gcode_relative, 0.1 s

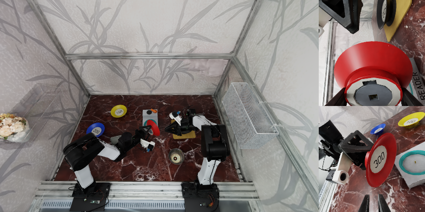R 318 -125 133, -4 96 -28, 87 -11 -49, 15. L 325 -7 110, 69 -69 -19, -13 13 -98, 72. Camera -107 -85 905, 63 1 -78, 1 -100 -1

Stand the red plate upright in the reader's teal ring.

T1 G91 G1 X-2.7 Y6.3 Z0.2 A0.0 B0.1 C0.2 S14.7
T2 G91 G1 X0.0 Y0.0 Z0.0 A0.0 B0.0 C0.0 S61.3
